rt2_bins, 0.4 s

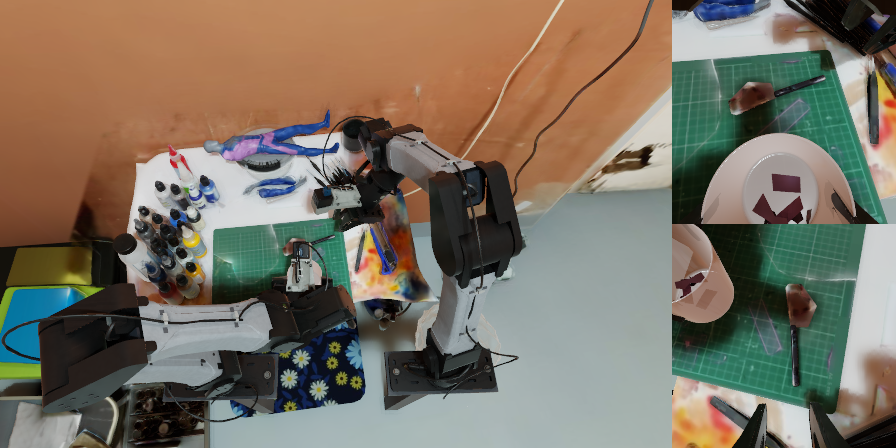R 296 -25 83, -18 53 -83, 95 32 -1, 30. L 176 50 56, 72 -5 -69, -5 -100 3, 67. Camera -118 14 847, 47 -3 -88, -3 -100 2

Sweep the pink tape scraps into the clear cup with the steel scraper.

0 133 108 153 129 127 128 172 134 130 120 128 128 128 73
